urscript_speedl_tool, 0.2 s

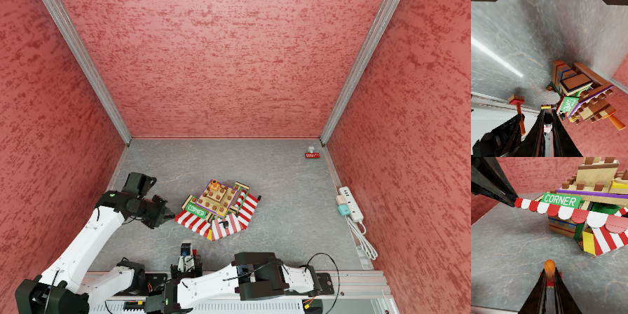R -157 801 215, -9 40 91, 100 7 7, 10. L -230 742 323, 47 86 20, 41 -42 81, 11. Camera 893, 1 77 63, 100 -1 0

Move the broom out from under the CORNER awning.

speedl(in_tool([-0.012, 0.000, 0.004, 0.00, 0.00, 0.00]), a=5) # right
rq_move(255) # right
speedl(in_tool([0.000, 0.000, 0.000, 0.00, 0.00, 0.00]), a=5) # left
rq_move(255) # left
